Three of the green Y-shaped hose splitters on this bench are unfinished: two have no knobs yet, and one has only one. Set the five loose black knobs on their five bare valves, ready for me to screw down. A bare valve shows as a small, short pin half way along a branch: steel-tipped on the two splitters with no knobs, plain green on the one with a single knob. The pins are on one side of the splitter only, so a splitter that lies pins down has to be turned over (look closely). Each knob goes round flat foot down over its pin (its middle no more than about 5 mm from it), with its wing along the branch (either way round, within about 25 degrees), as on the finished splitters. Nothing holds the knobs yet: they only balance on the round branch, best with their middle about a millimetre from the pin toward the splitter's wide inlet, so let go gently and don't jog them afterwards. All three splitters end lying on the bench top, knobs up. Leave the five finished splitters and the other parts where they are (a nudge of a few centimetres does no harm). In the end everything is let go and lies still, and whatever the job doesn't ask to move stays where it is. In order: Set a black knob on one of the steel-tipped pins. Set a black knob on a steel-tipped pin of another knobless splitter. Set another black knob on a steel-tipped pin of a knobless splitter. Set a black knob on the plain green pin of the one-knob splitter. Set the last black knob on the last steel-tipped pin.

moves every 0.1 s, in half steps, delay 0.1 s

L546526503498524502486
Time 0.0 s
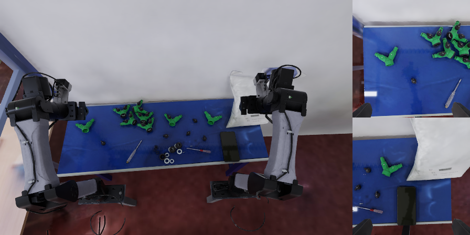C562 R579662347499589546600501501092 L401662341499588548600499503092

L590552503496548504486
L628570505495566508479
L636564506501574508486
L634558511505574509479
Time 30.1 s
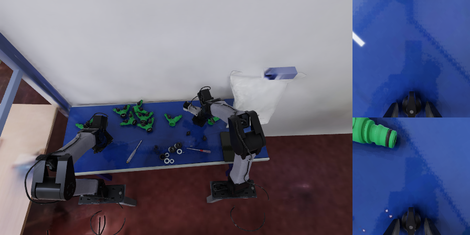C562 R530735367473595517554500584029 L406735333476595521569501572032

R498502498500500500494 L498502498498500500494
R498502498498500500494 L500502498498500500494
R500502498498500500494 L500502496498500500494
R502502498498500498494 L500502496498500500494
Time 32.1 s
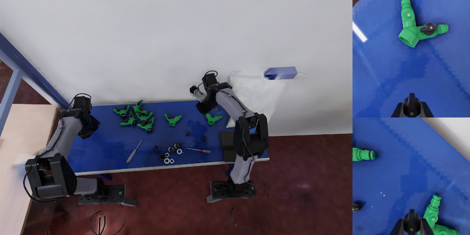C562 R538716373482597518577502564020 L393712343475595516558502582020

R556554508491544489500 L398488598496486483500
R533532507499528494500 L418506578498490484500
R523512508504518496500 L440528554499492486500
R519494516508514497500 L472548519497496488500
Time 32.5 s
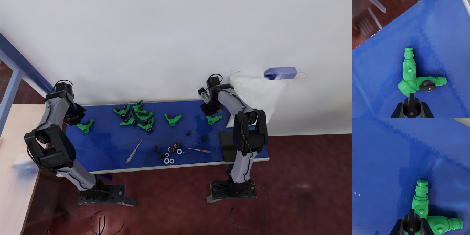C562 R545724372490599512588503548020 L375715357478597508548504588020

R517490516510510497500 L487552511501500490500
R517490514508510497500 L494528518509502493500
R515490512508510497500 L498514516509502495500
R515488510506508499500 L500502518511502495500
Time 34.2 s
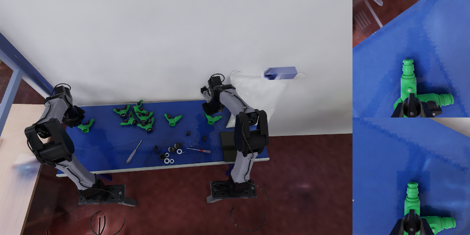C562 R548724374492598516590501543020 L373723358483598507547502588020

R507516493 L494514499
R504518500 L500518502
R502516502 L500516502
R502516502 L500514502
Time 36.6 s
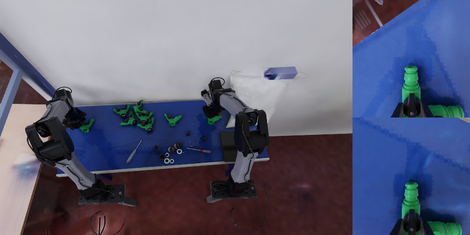C562 R548728373492598516590500543020 L372728357483598507546502589020

R500500500500502500522 L500498502500500500522
R500500500500502500522 L500498502500500500522
R500500500500502500512 L500498502500500500513
hold
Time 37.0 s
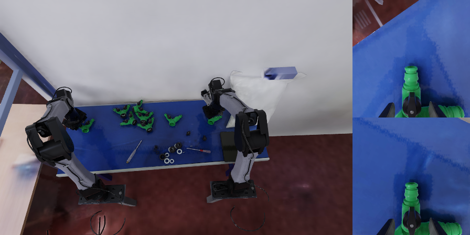C562 R548728373492598516590500543041 L372728357483598507546502589040

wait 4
R498484502 L496480504
R497466506 L493462505
R497434506 L494432503502504500500
R497404508502504500500 L499412494500508500500
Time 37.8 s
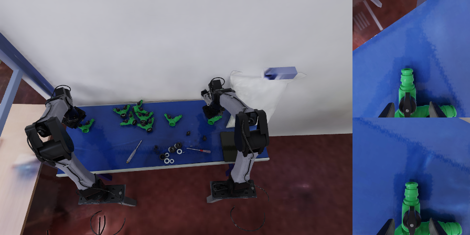C562 R548727373492598516590501543041 L371725360482598509546500589041

R489402469506516501500 L521388466506536505500
R482412422510526503500 L546366442511562509500
R475432369512536503500 L570352419519584512500
R465448346514540503500 L585358410523596514500
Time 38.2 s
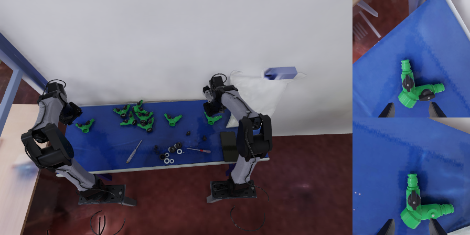C562 R548718368493598519593500536041 L372710358481597518561497580041

R467476364518542504500 L585392414519604514500
R475498389518542504500 L582418424517610516500
R486534442520540504500 L577436435515604514500
R492556483521536506500 L572442439515598514500
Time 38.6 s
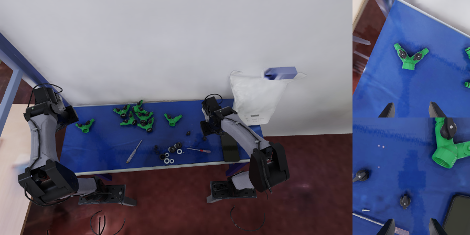C562 R543718343496598522598499522041 L383689346486591538591496542041

R495560514521528506500 L562450446511574509500
R491550529521520506500 L557458451508554505500
R484522537520510506500 L542474466504532500500
R485502533518506506500 L528482477502518498500
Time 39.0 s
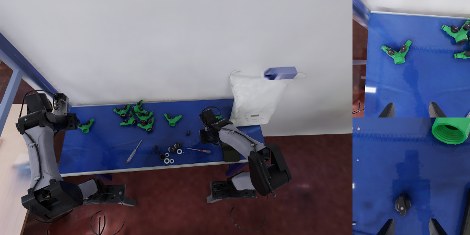C562 R544730339500597524600498509041 L390682339496589546600500509041

R487488525516502506500 L517484488504510498500
R490486517512502503500 L513482491506506499500
R493488511508500501500 L511480493508506501500
R493488511508500501500 L511480495508504501500
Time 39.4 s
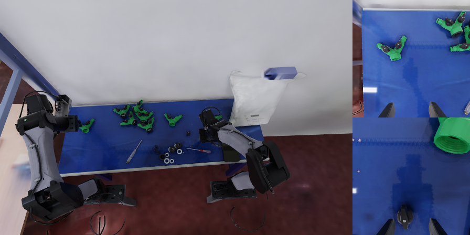C562 R543731341498596528600500507041 L392683338499590544600499505041

R493488509508500501500 L509482495508502501500
R495488508506500501500 L504486496
R497490506 L502494500
R498490504
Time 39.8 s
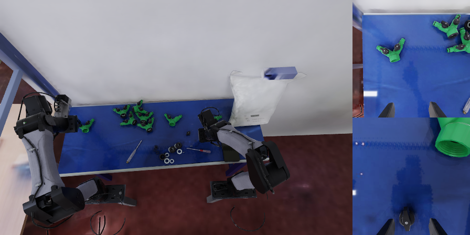C562 R542730342499595530600499507041 L393680337499588548600499503041

R498492504
R498492504
R498496502
R500496502
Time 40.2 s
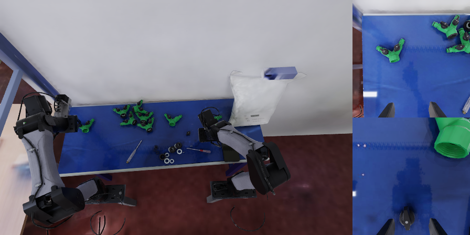C562 R542730342499595531600499507041 L393680337499588548600499503041

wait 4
R496504496500492500500
R491508489500484502500
R489516485500482502500
R490524481498480502500
R492532479496482500500
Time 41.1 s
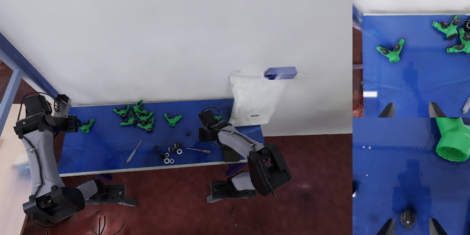C562 R542729342497594533599499510041 L393680337499588548600499503041

R494534483496486502500
R493532487496490502500
R493532487496492502500
R495530487494492501500
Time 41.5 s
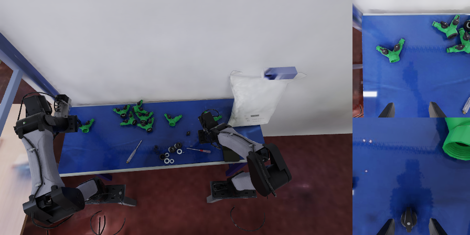C562 R541731342496594534599499514041 L393680337499588548600499503041

R495532485494492501500
R498532484492492499500
R498534482492492499500
R498532482490494499500
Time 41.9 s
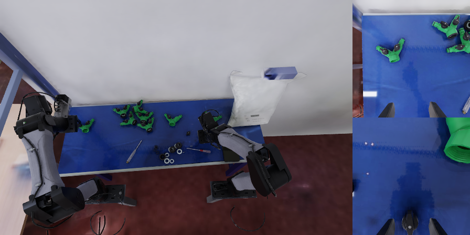C562 R541731342496594535599499514041 L393680337499588548600499503041

R498532482490494499500
R498530480490494499495
R498528482490494499495
R500524484492494499494
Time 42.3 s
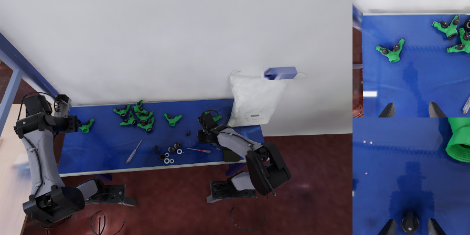C562 R541733342496594534599499514037 L393680337499588548600499503041

R499514490494496499494
R498506496498496500494
R498502498500498500494
R500500500500500500494
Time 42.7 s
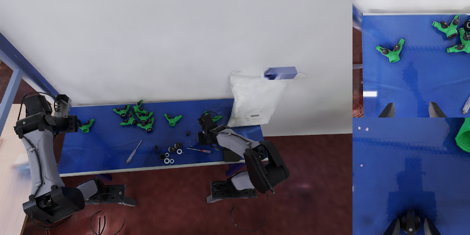C562 R541735340495595531599499517029 L393680337499588548600499503041

R502500498500500500494
R502500500500500500494
R502500500500500500494
R502500500500502500494
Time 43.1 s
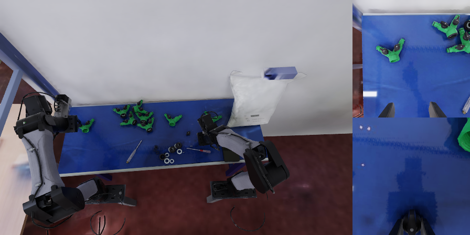C562 R541735340495595531598499517020 L393680337499588548600499503041

R502500500500502500494
R502500500500502500495
R502500500500502500495
R502500500500502500507
hold
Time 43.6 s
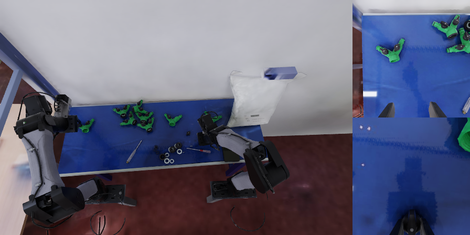C562 R541735340495595531598499517020 L393680337499588548600499503041

R502466500500504500500
R500432500498506500500
R496386504498526502500
R489346513498544504500
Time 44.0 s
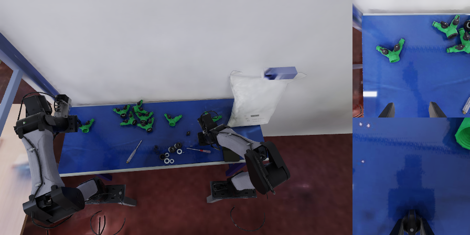C562 R541732340496595530599499516020 L393680337499588548600499503041

R463368532496560504500
R449412543488570499500
R430470559480578494500
R418500572479584492500
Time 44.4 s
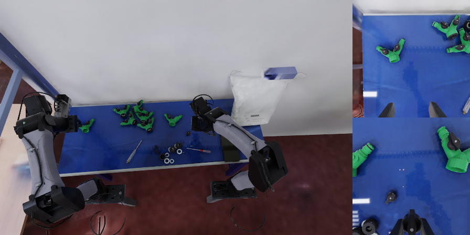C562 R529712350496594533600506493020 L393680337499588548600499503041

R411500584482596494500
R409490587486606495500
R429506565488602495500
R454530536485594490500
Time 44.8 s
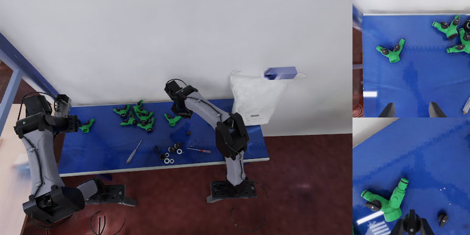C562 R509713369505597525588508452020 L393680337499588548600499503041

R493556489483570486500
R511564471485548484500
R522542464489528485500
R521522474493516487500
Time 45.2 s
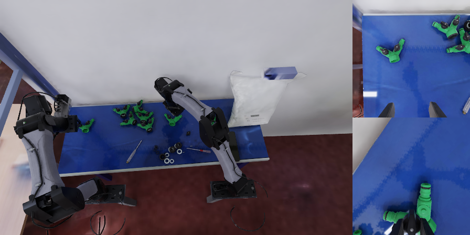C562 R502721373511598517568505427020 L393680337499588548600499503041

R518510484495510487500
R518508486495506487500
R518506486495504487500
R518506486495502487500
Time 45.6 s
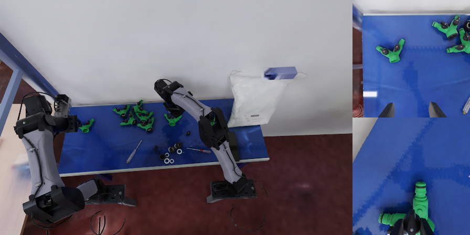C562 R503722372512598515565504424020 L393680337499588548600499503041

R515506487495502489500
R513506489495500491500
R509504493497500494500
R504498496
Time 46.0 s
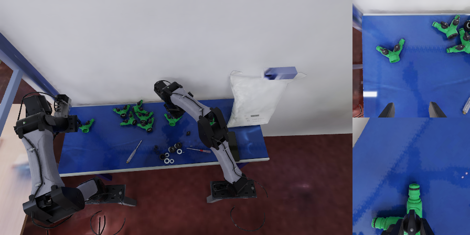C562 R504723370516598513564500423020 L393680337499588548600499503041

hold
R498496502
R496496504
R496496504
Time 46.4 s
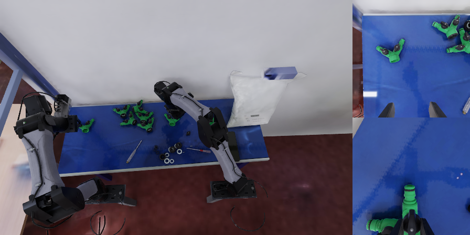C562 R505724370518598512564498423020 L393680337499588548600499503041

R496496504
R498498504
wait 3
R490506497
R485510492500496502500
R483512492
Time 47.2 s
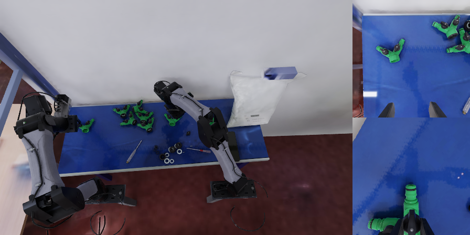C562 R505723370518598513564498423020 L393680337499588548600499503041

R486518495
R494524499
R498528502
R498530500
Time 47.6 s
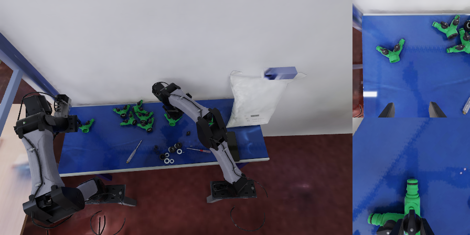C562 R503724369517598513565499424020 L393680337499588548600499503041

R500530500
R498528500
R498526500
R498524500
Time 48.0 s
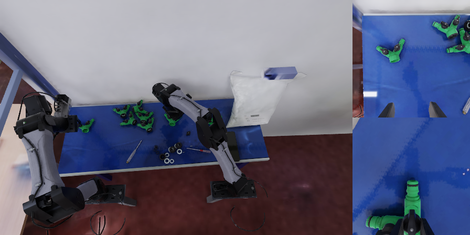C562 R503725369517598514565499424020 L393680337499588548600499503041

R500524500
R500524500
R500524498
R500524498
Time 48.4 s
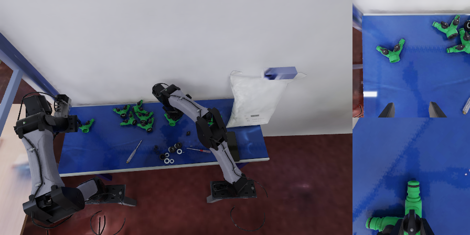C562 R503726369517598514565499424020 L393680337499588548600499503041

R500522498
R500520498
R500520498
R500520498
